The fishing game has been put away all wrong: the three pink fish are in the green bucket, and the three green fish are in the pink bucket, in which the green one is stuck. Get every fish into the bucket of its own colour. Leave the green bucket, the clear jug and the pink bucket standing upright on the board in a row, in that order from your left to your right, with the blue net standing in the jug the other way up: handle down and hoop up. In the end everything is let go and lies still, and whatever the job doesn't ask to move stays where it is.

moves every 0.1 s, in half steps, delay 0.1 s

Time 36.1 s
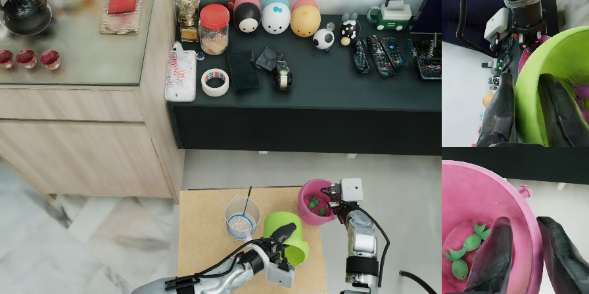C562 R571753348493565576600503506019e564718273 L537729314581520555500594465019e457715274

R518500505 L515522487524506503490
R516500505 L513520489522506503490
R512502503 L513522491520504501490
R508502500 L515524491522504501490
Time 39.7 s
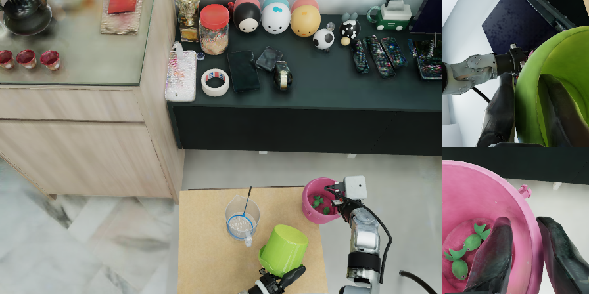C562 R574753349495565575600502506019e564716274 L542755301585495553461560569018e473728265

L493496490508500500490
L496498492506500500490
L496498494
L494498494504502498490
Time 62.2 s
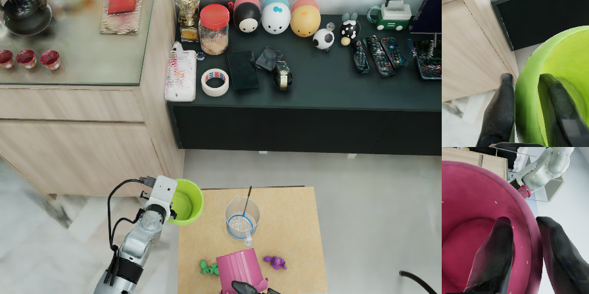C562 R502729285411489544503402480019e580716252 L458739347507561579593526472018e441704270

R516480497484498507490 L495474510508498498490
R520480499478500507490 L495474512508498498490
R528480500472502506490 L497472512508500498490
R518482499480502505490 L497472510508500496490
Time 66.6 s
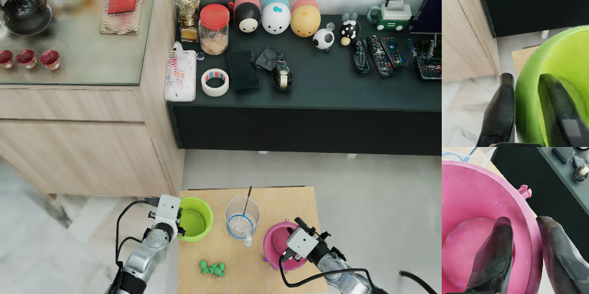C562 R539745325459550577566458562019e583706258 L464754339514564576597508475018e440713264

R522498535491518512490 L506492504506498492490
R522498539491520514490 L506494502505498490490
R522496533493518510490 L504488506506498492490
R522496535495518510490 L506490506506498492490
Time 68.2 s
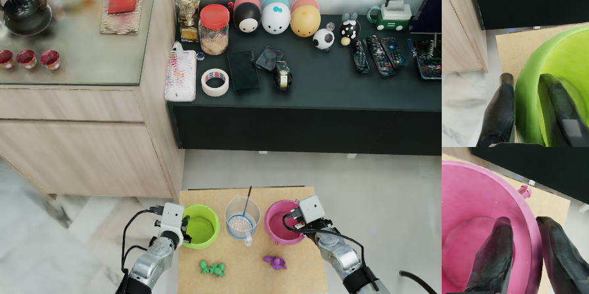C562 R546757340475562574593495536019e573715267 L468761336518565574597500477018e442717262

R517502527499516510490 L497492510506500500490
R513498527499516510490 L495490510506500500490
R513496523502512506490 L497492510506500500490
R507498516504508504490 L499496510506500500490
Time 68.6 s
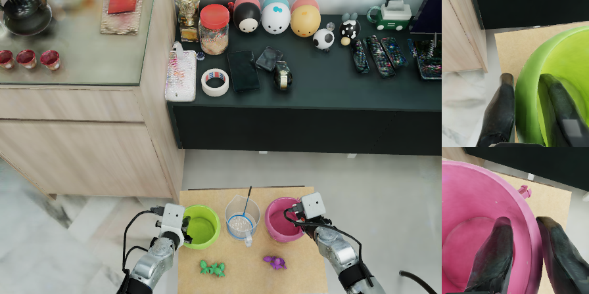C562 R547761342478564573596501528019e570717269 L468762336518564575597499477018e443717262

R503500514506504502490 L499500510
R501508510 L498504506
R504508506 L496502504
R506508502 L494502502
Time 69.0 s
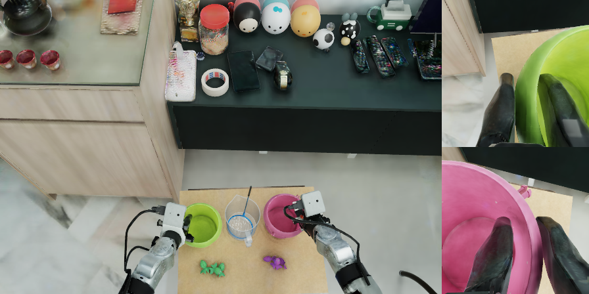C562 R546760344476561576596503527019e569717269 L469762337519562576597499476018e443718262

R508510496498500496521 L492502500500498502521
R508510496498500496521 L492502500500498502521
R508508496498500496516 L496500502502500502516
R510504499 L496490508
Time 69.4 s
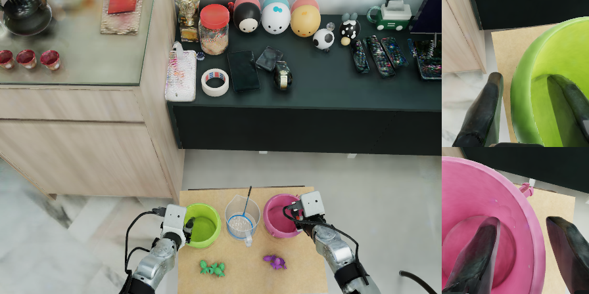C562 R546761343476561575596503528038e568718269 L469763336519564575597499477037e443718262

R510502499 L494490508
R510504499 L494490506
R508504498 L494490506
R513480489 L492466496
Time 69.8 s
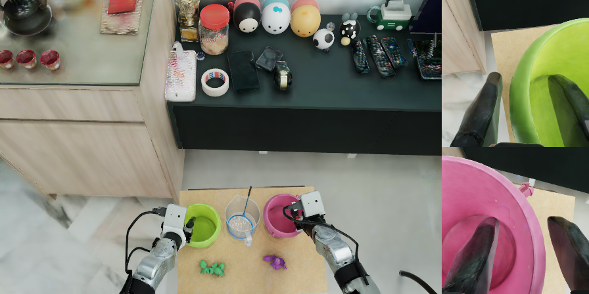C562 R546761343477562575596502528038e570717268 L468763336518564575597500477037e442717261

R515456479 L489442485
R512432473 L493422478
R505416480506502504500 L499414480504500494500
R503438490 L503438488504500494500
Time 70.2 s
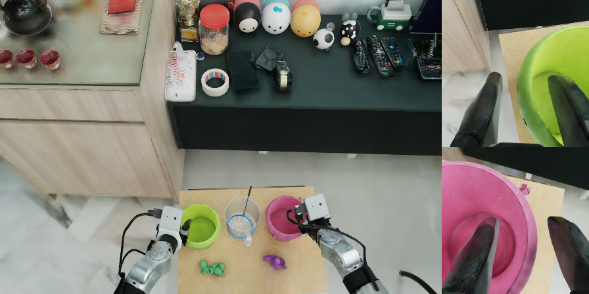C562 R549754337479564574596501527038e574715266 L466754331517564575597501477037e438715259

R500462502 L504462498504500494500
R504478508 L502478506504500496500
R510482509 L496482508
R507482510 L496482508
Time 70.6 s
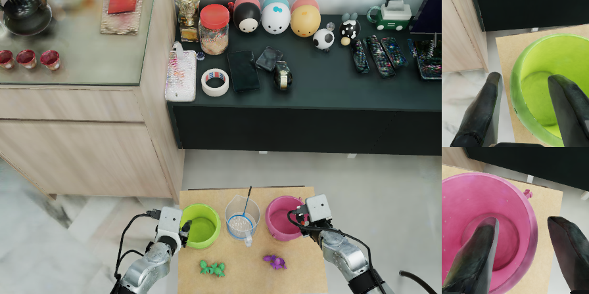C562 R547752337477564574596502528038e576714265 L467753331518565574597500476037e437713258

R509482511 L495480510506498498500
R511482511 L493480510506498498500
R509482511 L495480510506498498500
R509482511 L495480510506498498500
R511482511 L495480510506498498500
R509482511 L495482510506500498500
R509482511 L495482510506500498500
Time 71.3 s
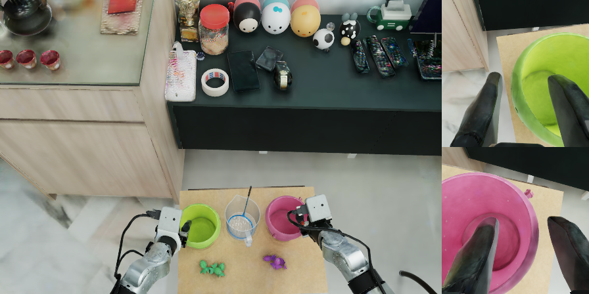C562 R547752337477564574596502528038e576714265 L467752331518564575597500477037e437713258

R509482511 L498484508
R509482511 L498484508
R509482511 L498484508
R508486508 L498486508
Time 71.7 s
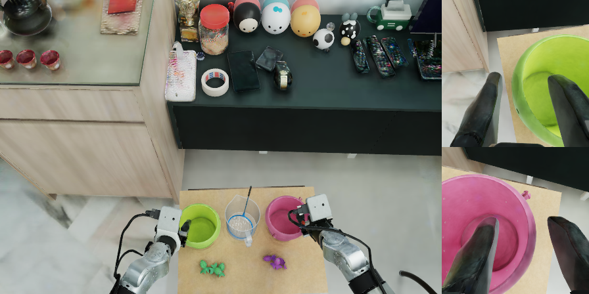C562 R548751337478563574596501527038e576713265 L467752331518564575597500477037e437713258

R504490506 L498486508
R502492504 L498486508
R502494504 L498486508
R502494504 L498486508
R502494504 L498486508
R502494504 L498488506
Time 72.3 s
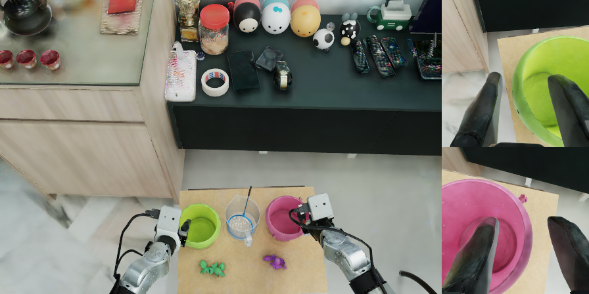C562 R549751338478563575596501527038e576713265 L467751331518563575597500477037e437713258

R502494504 L500490504
R502494504 L500494502
R502496502 L498496502
R502496502
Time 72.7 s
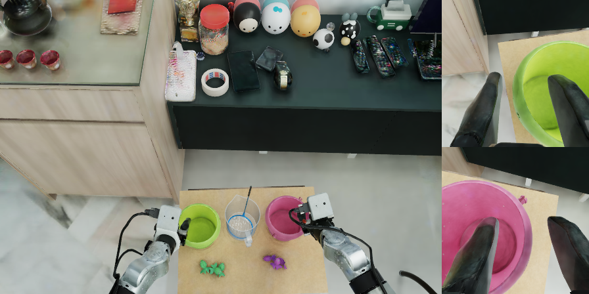C562 R549750338478562575596501527038e576713264 L467751332518563576597500477037e436713258

R502496502
R502496502
R499496490498502498500 L502496492500496500500
R493494480496504498500 L507494480498490500500
R490496469494504500500 L512492473496488500500
R488498465492506500500 L514494471496488500500
R488498465492506500500 L514496469494490500500
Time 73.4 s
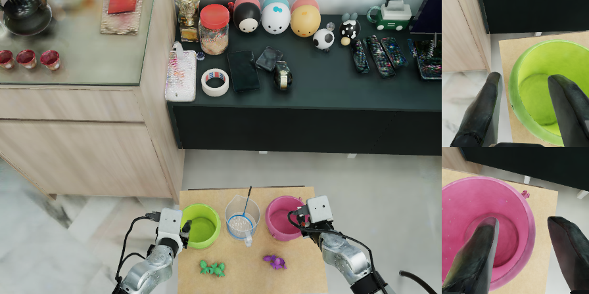C562 R548749334481564574597501524038e577713263 L468749328513563577599500483037e436714257

R488498465492506500500 L514496467494488500500
R491500473494504498500 L511498475496492500500
R491502473494504498500 L511502477496492500500
R490504469494504500500 L511504475496490500500
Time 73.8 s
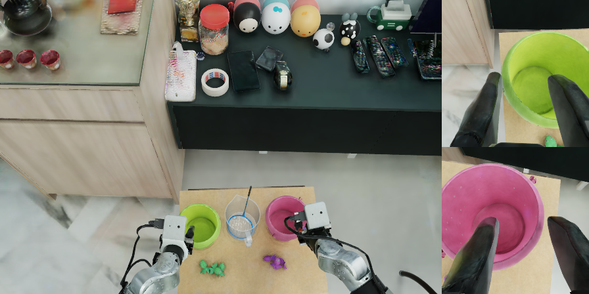C562 R546748330484566573598501520038e578713261 L470748324508564576599501489037e436715255

R488506463492504500500 L516504471494488500500
R488506465492506500500 L516504469494488500500
R486506465492506498500 L514504469494488500500
R486506465492506500500 L514506467494490500500
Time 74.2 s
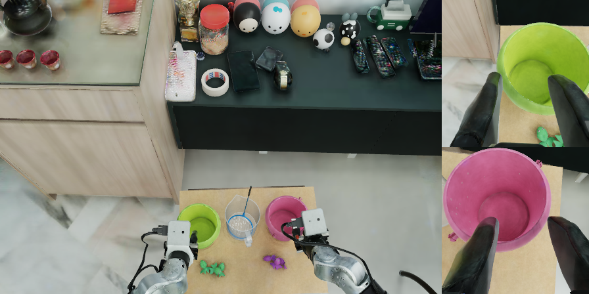C562 R544748323488569571599501516038e578715259 L472747320501566575600501498037e437717254

R488506471494504500500 L511506475496494500500
R487512473492504500506 L513514475494494500500
R485516473492504500506 L515522475494490500500
R484522469490504499500 L518526471494490498500
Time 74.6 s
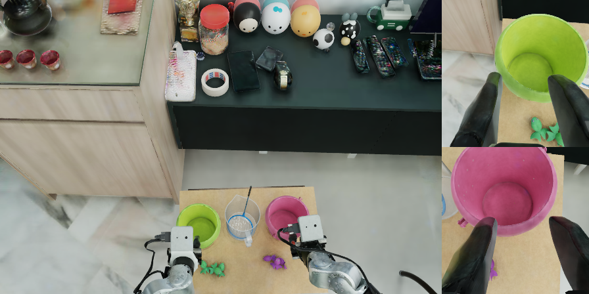C562 R542749320490571570599501513043e578716259 L474748316499567574600500502037e439720254

R482524467490504499500 L516526471494490500500
R482524465490504499500 L514524473496488502500
R482524465490504499500 L516524473496488502500
R485520473492504500500e487524489 L511518479496492502500
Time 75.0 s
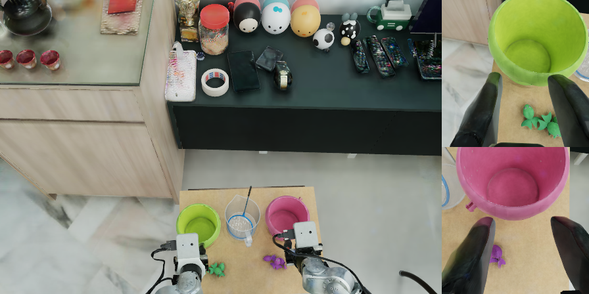C562 R540751316493574567600501509043e576719258 L476752313494569572600499510037e442724252

R485522475492502500500e485526489 L509522480496494502500
R487524477492502500500 L511528481496494502500
R487526477494504498500 L513534479496494502500
R485528477494504498500 L513536479494492502500
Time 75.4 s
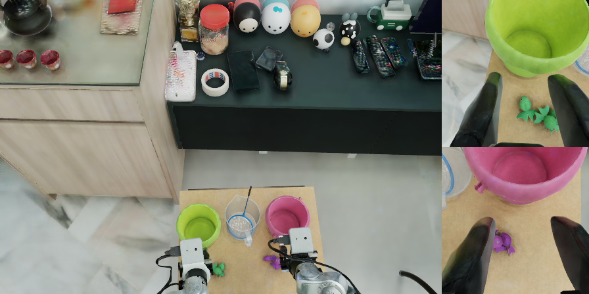C562 R537755312494577564600502507043e574722257 L478755310491570571599499514037e445727251

R483528475492504498500 L513536479494492502500e527526479
R485526475492502498500 L513534479496492502500e527526479
R487526477492502498500 L509530480496494504500
R491522481 L505518488
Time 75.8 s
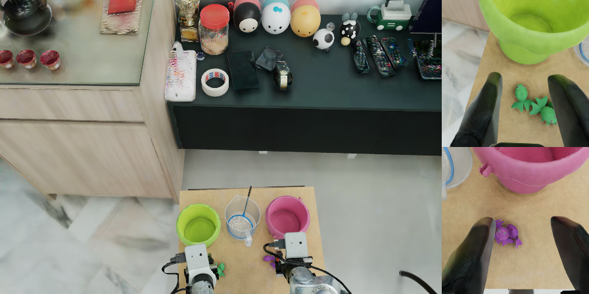C562 R535758310496579561600502504043e572725256 L479760308487572569598499520037e449730248

R491520483 L509520484496498502500
R491522481496500498500 L509522482
R489522481494502500500 L511524483496498502500
R489520481494502500500 L513522485496498502500
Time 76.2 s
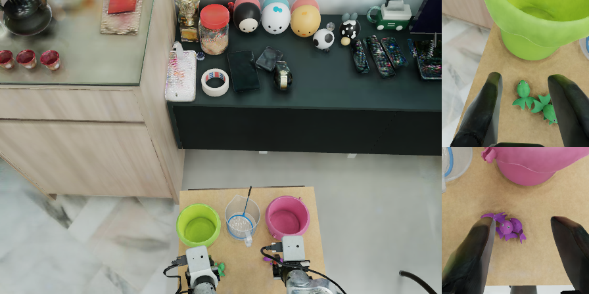C562 R534760308497580560600502502043e571726255 L480762307484572567597500523037e451731247

R491520481494500498500 L513522485e521516481
R491520481 L511520483496498500500e521514479
R491520483494500498500 L507518486
R491518483 L509514488498500502500
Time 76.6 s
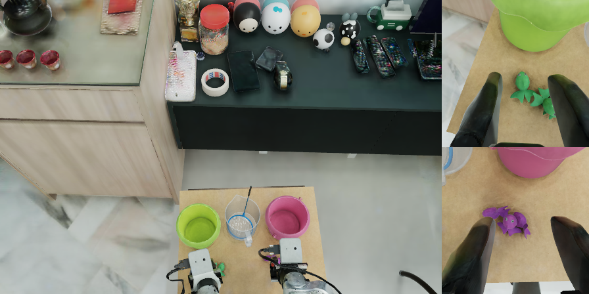C562 R533762307498581559600502501043e569728255 L481765306483573566597500526037e453733245

R491516485 L511514487
R493516486 L513514487498500500500
R493516486496500500500 L513516485
R493514486 L513514487
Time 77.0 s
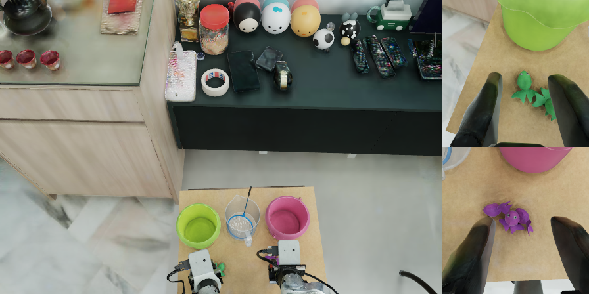C562 R532763306499581558600502500043e569728254 L481766305481573566596500527037e454734245

R493514486 L515514487496502500500
R493514486 L515512487e519510485
R491514485 L513512487e519510483
R491512485496498500500 L509510488
